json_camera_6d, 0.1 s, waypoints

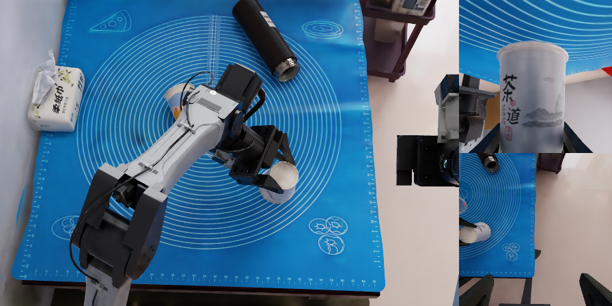R 296 7 830, 1 -5 100, 100 1 -1, 92. L 96 40 1023, 67 50 55, 39 -86 32, 55. Camera 1061, 0 -43 -90
{"right": {"position": [0.296, 0.007, 0.830], "rotation": [0.005, -0.999, -0.047, 1.000, 0.005, -0.011], "gripper": 0.092}, "left": {"position": [0.096, 0.040, 1.023], "rotation": [-0.631, -0.002, 0.776, 0.392, -0.864, 0.316], "gripper": 0.055}}

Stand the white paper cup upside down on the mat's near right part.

{"right": {"position": [0.296, 0.007, 0.829], "rotation": [0.005, -0.999, -0.048, 1.000, 0.005, -0.011], "gripper": 0.092}, "left": {"position": [0.105, 0.059, 1.039], "rotation": [-0.609, 0.125, 0.783, 0.373, -0.826, 0.422], "gripper": 0.053}}
